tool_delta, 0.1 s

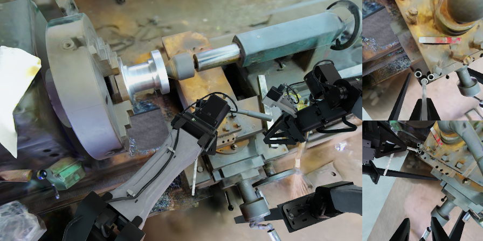R 241 615 230, -68 71 -16, 45 59 67, 29. L 50 674 229, 9 97 23, 99 -5 -14, 7. Camera 893, 0 91 41, 100 0 0

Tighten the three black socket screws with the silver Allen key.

R500500500500500500501 L492497504499492504493
